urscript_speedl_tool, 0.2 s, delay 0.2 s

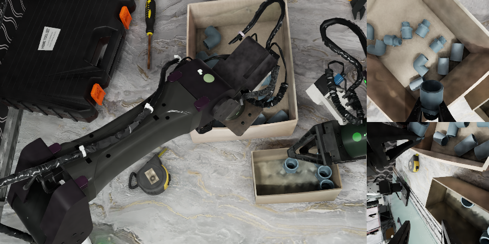R 99 718 214, -80 60 0, 59 78 24, 42. L -9 736 314, 14 94 32, 71 12 -69, 23. Camera 868, -14 92 36, 99 15 0

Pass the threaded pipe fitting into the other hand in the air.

speedl(in_tool([0.101, 0.032, 0.039, 0.25, -0.03, 0.05]), a=5) # right
rq_move(140) # right
speedl(in_tool([-0.019, 0.039, -0.039, -0.13, 0.21, 0.71]), a=5) # left
rq_move(223) # left
